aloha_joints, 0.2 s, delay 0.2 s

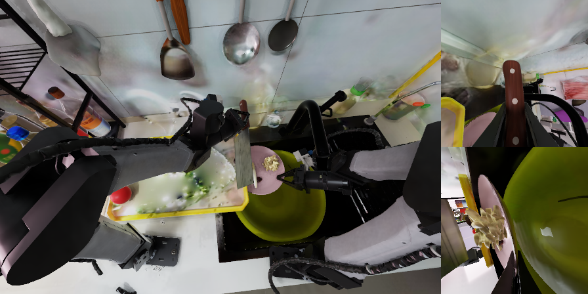R joints -24 112 42 -36 -54 -19, 247 -191 -18, 18 81 -56, -13 -55 -83, 5. L joints -31 101 47 34 9 -66, 402 -47 126, 71 -62 -34, 2 -47 88, 27. Camera 66 -9 551, 46 7 -88, 7 -100 -4
[-0.550, 1.761, 0.819, 0.588, 0.160, -1.160, 0.29, -0.415, 1.960, 0.731, -0.629, -0.942, -0.339, 0.05]

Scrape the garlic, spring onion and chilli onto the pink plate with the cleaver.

[-0.470, 1.857, 0.696, 0.751, 0.309, -1.083, 0.03, -0.415, 1.960, 0.731, -0.629, -0.942, -0.339, 0.00]
